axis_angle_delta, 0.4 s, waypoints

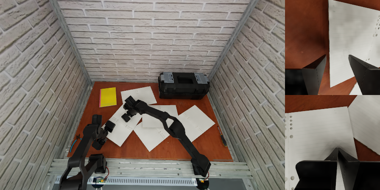R 389 153 20, 33 37 -87, 77 -64 1, 0. L 189 287 42, 26 -17 -95, 82 -49 31, 48. Camera -122 52 890, 63 0 -78, 1 -100 1

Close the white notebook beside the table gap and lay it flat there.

right position: -0.3 0.0 -0.6; rotation: -0.56 0.80 0.22 1.6
left position: 0.2 0.0 -1.6; rotation: 0.07 0.59 0.81 0.6; gripper: 4.7
